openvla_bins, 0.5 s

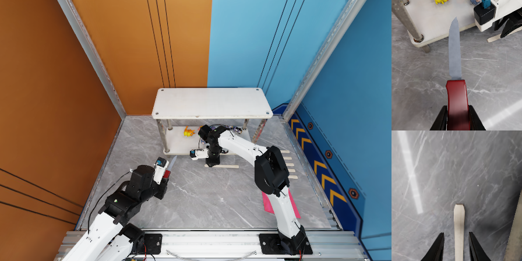R 79 176 838, -8 65 75, 4 -75 66, 31. L -138 214 679, 31 -3 95, 90 33 -28, 26. Camera 797, -1 -64 -77

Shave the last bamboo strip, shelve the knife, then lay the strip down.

129 146 149 127 128 127 84 128 128 128 128 128 128 0
